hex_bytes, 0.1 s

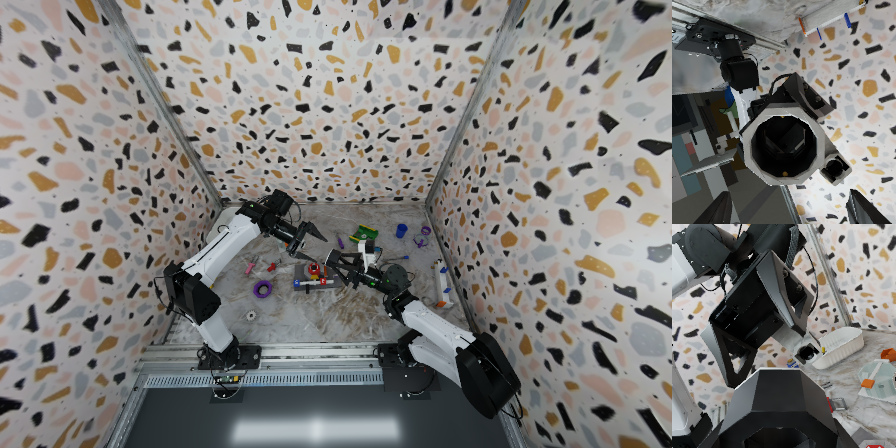R 11 621 359, -91 -13 41, 31 45 84, 58. L -50 587 380, 87 41 -29, 44 -32 84, 70. Camera 898, 1 77 64, 100 -1 0

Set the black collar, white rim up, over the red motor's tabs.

800800800800800800D128387F48577FA7E17F23CF
